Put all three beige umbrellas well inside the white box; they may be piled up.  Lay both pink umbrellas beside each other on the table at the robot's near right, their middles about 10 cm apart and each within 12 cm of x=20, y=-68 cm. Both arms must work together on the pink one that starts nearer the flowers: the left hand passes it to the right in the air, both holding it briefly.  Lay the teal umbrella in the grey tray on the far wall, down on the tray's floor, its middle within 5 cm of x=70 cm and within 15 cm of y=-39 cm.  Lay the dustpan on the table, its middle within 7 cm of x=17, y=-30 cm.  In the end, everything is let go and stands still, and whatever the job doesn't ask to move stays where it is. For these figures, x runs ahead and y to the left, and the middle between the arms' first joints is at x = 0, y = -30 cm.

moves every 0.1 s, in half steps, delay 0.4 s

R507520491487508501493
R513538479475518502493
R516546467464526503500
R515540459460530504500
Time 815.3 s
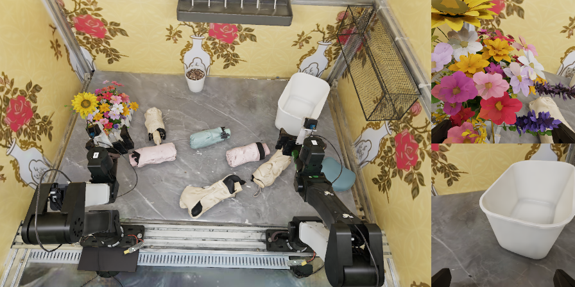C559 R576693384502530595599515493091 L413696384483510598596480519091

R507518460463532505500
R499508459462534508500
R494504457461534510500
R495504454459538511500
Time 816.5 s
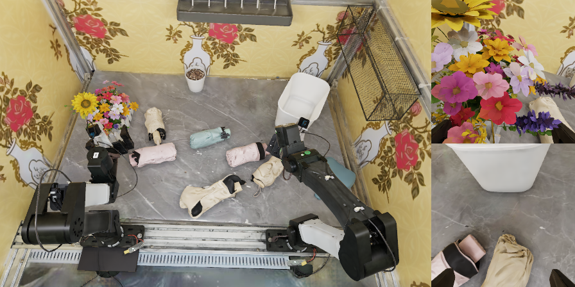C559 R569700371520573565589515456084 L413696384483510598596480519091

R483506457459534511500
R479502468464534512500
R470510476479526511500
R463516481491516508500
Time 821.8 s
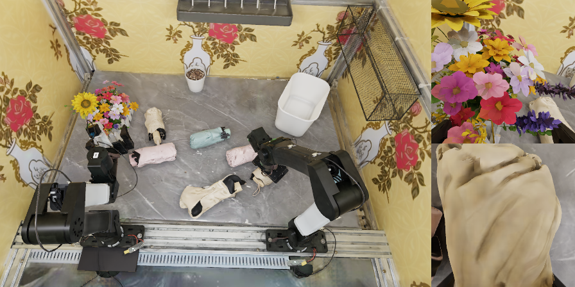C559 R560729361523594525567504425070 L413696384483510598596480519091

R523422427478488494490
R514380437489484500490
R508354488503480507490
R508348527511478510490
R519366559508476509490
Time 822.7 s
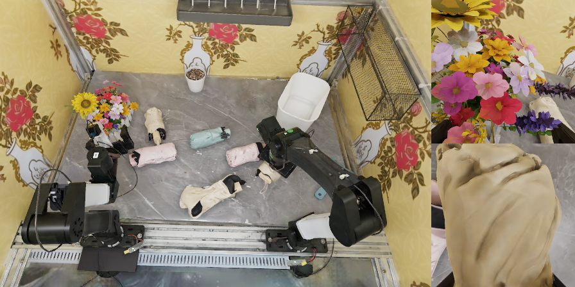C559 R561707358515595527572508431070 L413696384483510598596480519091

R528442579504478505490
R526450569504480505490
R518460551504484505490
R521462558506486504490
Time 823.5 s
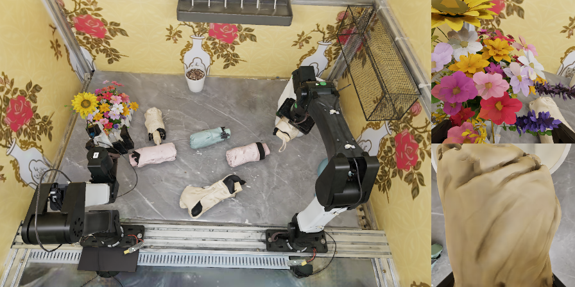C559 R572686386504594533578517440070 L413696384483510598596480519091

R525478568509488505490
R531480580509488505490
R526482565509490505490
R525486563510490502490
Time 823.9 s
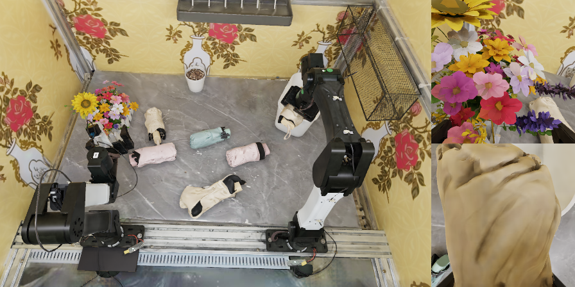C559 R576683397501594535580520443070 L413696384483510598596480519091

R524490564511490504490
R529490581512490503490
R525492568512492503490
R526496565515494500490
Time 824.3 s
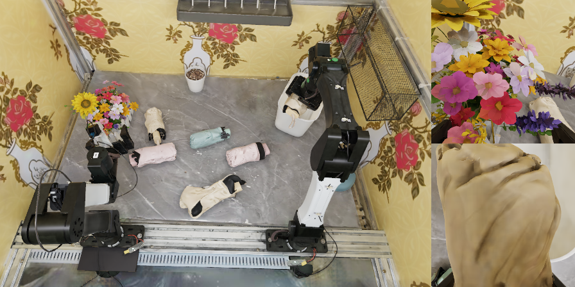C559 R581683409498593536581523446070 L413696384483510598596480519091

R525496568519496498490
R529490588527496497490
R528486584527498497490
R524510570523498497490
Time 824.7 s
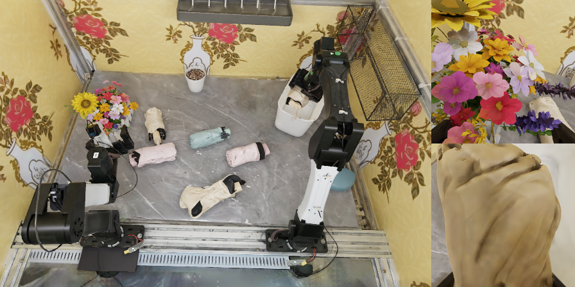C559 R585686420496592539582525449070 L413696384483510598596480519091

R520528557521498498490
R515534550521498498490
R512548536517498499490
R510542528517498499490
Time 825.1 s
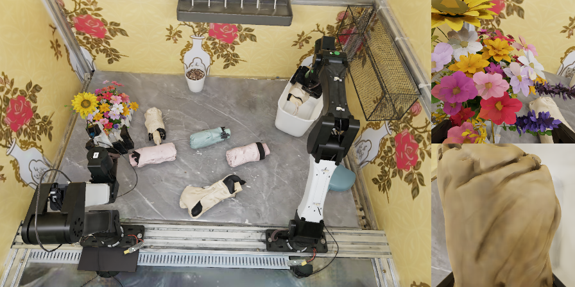C559 R589689429496590544582527451070 L413696384483510598596480519091

R509536525517498499490
R508526523519498498490
R509520525521498498490
R509520525519498498490
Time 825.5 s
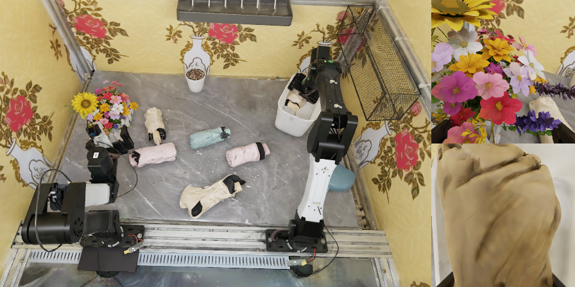C559 R590703432496591542582527450070 L413696384483510598596480519091

R508514523519498498490
R509508525517498499490
R507506521514498498490
R507502521513498499490
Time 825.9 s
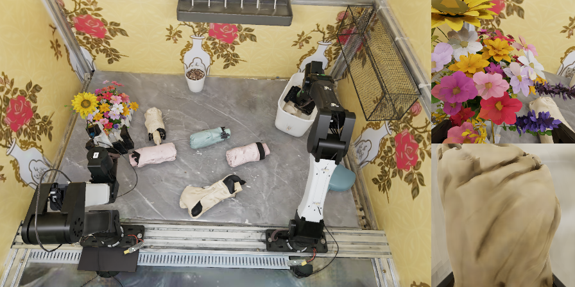C559 R590718430496592539582525449070 L413696384483510598596480519091

R505504517511498500490
R506506513506498499490
R504508509
R506508508504498500490
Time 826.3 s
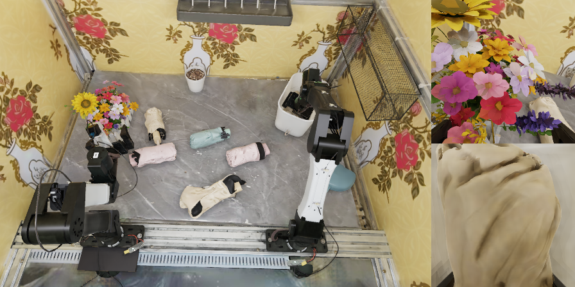C559 R590725429496592540582526449070 L413696384483510598596480519091

R505512507503498501490
R505510507
R504514505500498500490
R504514505
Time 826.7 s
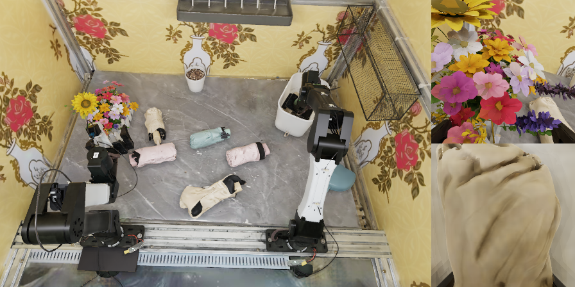C559 R590727429496591540582526450070 L413696384483510598596480519091

R504514505
R504514505
R504514505
R504514505
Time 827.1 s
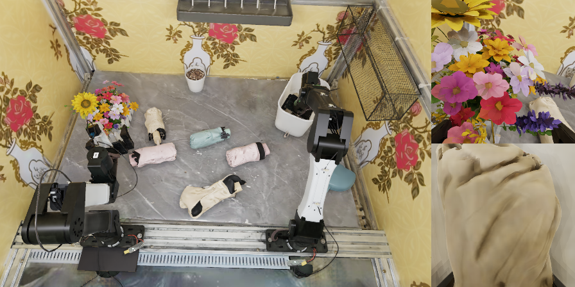C559 R590727429496592540582526450070 L413696384483510598596480519091

R504514505
R504512505
R504512505
R503512503
R503512503
R503512503
R503512501500500500514
R503512501498500501510
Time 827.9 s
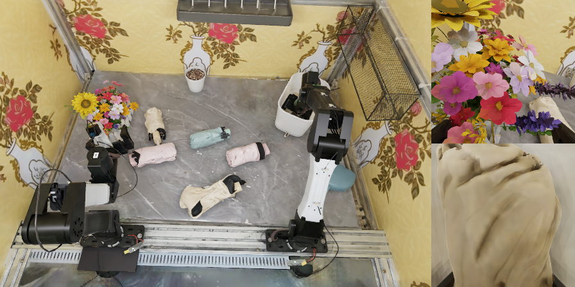C559 R590727429495591540583526450070 L413696384483510598596480519091

R504514500498500501509
R503506497
R500502496
R500502496
R505494472485502496500
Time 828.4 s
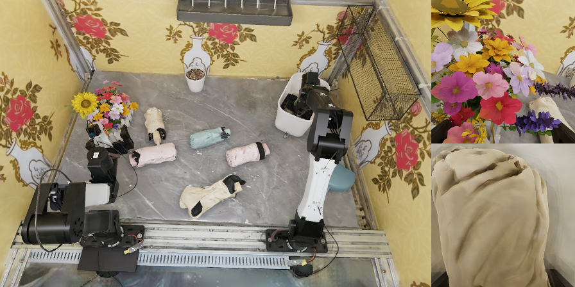C559 R590728430495591541583526451080 L413696384483510598596480519091

R509484450473504488500
R499452459475500487500
R490422478481494486500
R488394481488490492500
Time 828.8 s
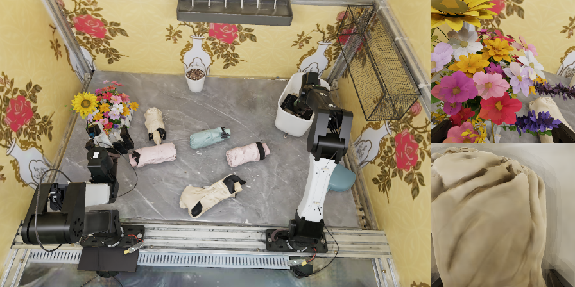C559 R590729430495591541583526451080 L413696384483510598596480519091

R484382472490484498500
R485378465493484499500
R490368467498484501500
R482356493514486498500
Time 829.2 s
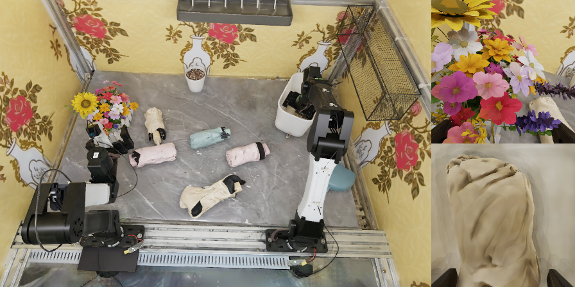C559 R592721428499594535584520449080 L413696384483510598596480519091

R472352516527490497500
R446386506525490498511
R422412492522490499511
R405432482518490501506
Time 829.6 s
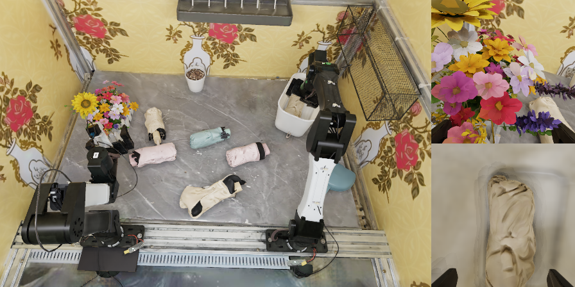C559 R591703430499593537588519456080 L413696384483510598596480519091

R401436478520490502500
R408438479523494503500
R413444475523494503500
R436446484520498502500
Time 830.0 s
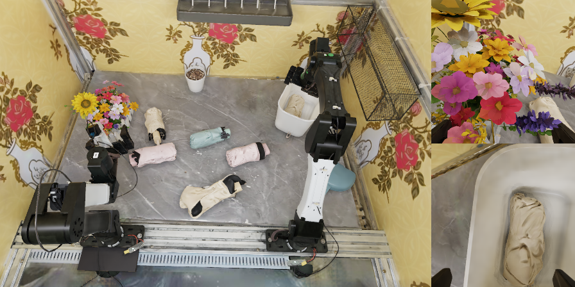C559 R585692432497589546590522463090 L413696384483510598596480519091

R436452484520498500500
R433456481518498501500
R422464471516498502500
R436458478516498502500
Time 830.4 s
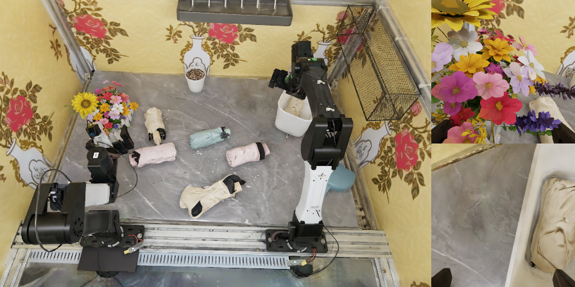C559 R569690428492587549592525471090 L413696384483510598596480519091

R437456480519498503500
R435456480520500502500
R425462474519498503500
R438458479519498503500
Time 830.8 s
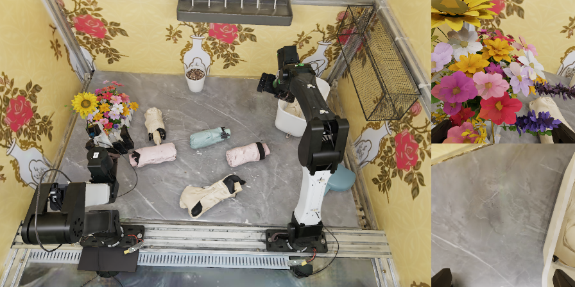C559 R558692425490586550594526475090 L413696384483510598596480519091

R435456480519498503500
R434458479519500503500
R425460474519498503500
R439460476517498504500
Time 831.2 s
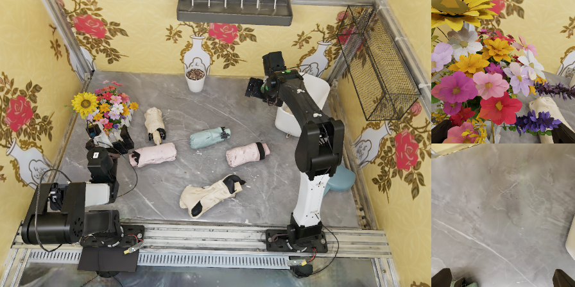C559 R547693422487584553594526480090 L413696384483510598596480519091

R438460479518498505500
R437460480518500505500
R428462475519498505500
R440460478518500505500
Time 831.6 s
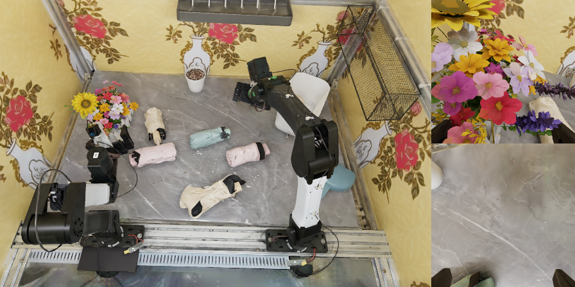C559 R535695419485582555595527486090 L413696384483510598596480519091

R438460477518498505500
R437458481518500505500
R427462477518498505500
R441466480515498504500
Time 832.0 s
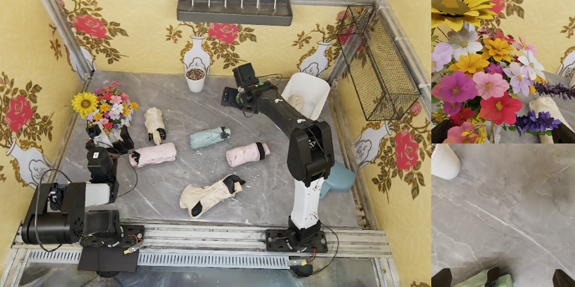C559 R524696416482581556596528491090 L413696384483510598596480519091

R438474479513498505500
R439482481512500503500
R429490477512498503500
R441494480510498502500
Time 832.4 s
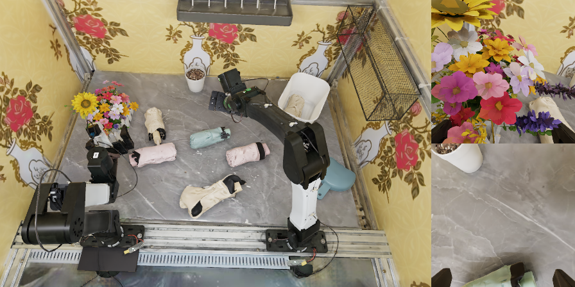C559 R512695413478578559596529497090 L413696384483510598596480519091

R437500480510498502500
R436500482510498502500
R424498481512498502500
R436492484510498502500
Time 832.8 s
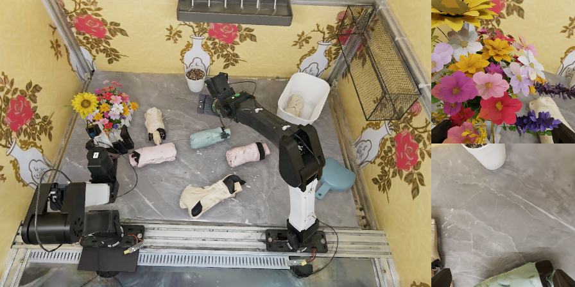C559 R501694409475575561595530503090 L413696384483510598596480519091

R433484486511498504500
R431476491514498507500
R416476488516498506500
R434478489513498505500
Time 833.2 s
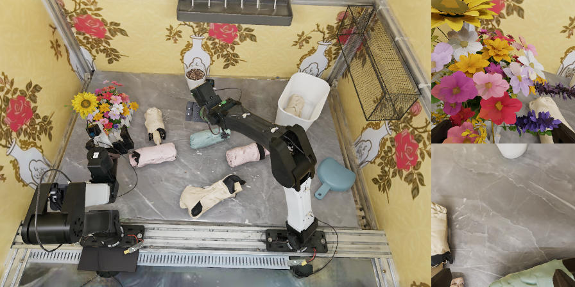C559 R491699405472574561595529508090 L413696384483510598596480519091

R432486484511498504500
R434490483510498502500
R420494482512498502500
R442490486510498502500
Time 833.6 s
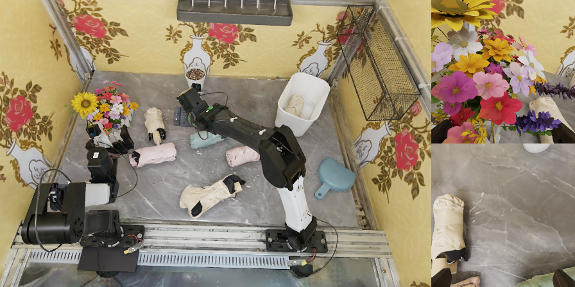C559 R479701403469572562595529513090 L413696384483510598596480519091

R441490489509500505500
R446484495508502509500
R440482502509502511500
R448486501508502509500
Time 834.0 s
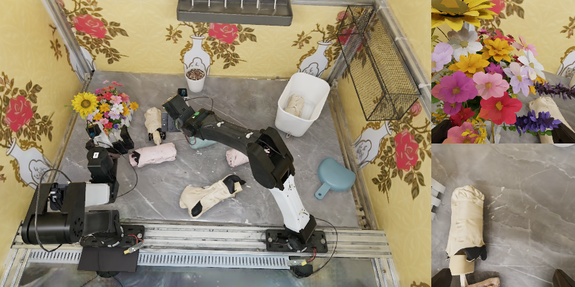C559 R468704400467571562594527519090 L413696384483510598596480519091

R452486495506502508500
R463480494506502508500
R476482500505504507500
R486486502504506505500
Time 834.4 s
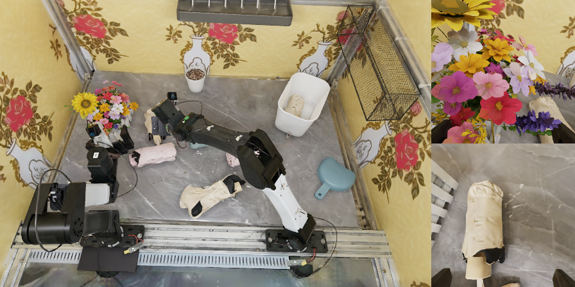C559 R460706399464570562593529521090 L413696384483510598596480519091

R487490506505506502500
R487494506505504502500
R488494503503504503500
R488494503503504503500
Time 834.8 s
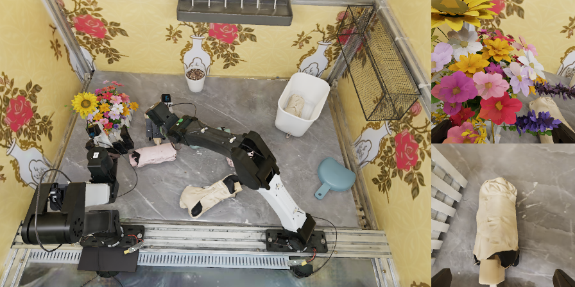C559 R455708399463569562593530523090 L413696384483510598596480519091

R486488504504504505500
R487482501504504505500
R489476500506504504500
R491474500506504504500
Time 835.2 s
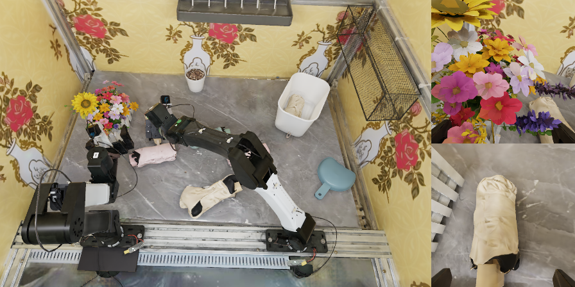C559 R454711399464570562593529522090 L413696384483510598596480519091

R491474500506504504500
R493476499504504505500
R493476499504504505500
R493476499504504505500
